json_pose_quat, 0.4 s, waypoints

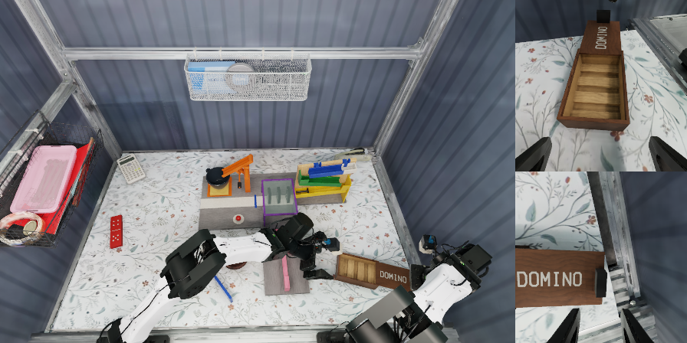R 143 -510 103, 27 -21 -94, -23 -96 14, 36. L 220 -269 56, -17 -84 -52, -98 21 -1, 88. Camera -113 -45 925, 63 0 -78, -2 -100 -1
{"right": {"position": [0.143, -0.510, 0.103], "rotation": [0.090, 0.979, -0.104, 0.150], "gripper": 0.036}, "left": {"position": [0.220, -0.269, 0.056], "rotation": [0.380, 0.546, -0.678, 0.312], "gripper": 0.088}}

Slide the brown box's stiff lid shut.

{"right": {"position": [0.153, -0.517, 0.084], "rotation": [0.103, 0.976, -0.123, 0.150]}, "left": {"position": [0.223, -0.273, 0.057], "rotation": [0.393, 0.526, -0.690, 0.304]}}
